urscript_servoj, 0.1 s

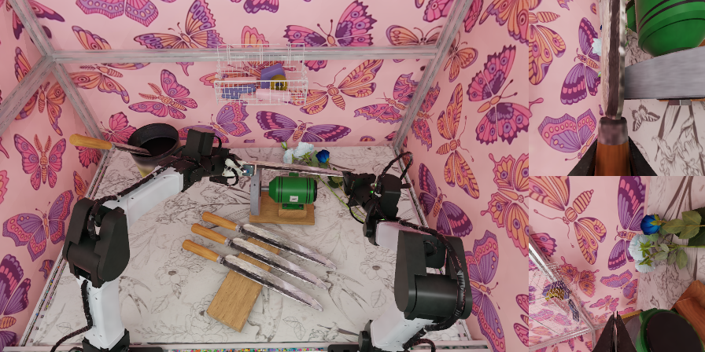R joints -8 93 41 38 -25 93, 459 -295 177, 93 30 -23, -27 9 -96, 2. L joints -25 115 93 -16 16 79, 498 26 185, 57 -56 -60, -67 10 -73, 25. Camera -119 -51 882, 63 0 -77, -1 -100 -1
servoj([-0.1322, 1.6306, 0.7220, 0.6591, -0.4410, 1.6235]) # right
rq_move(249) # right
servoj([-0.4292, 2.0120, 1.6218, -0.2747, 0.2765, 1.3731]) # left
rq_move(186) # left

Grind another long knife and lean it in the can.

servoj([-0.1630, 1.6214, 0.7323, 0.6112, -0.4572, 1.5672]) # right
rq_move(255) # right
servoj([-0.4498, 2.0157, 1.6150, -0.2950, 0.2871, 1.2958]) # left
rq_move(255) # left
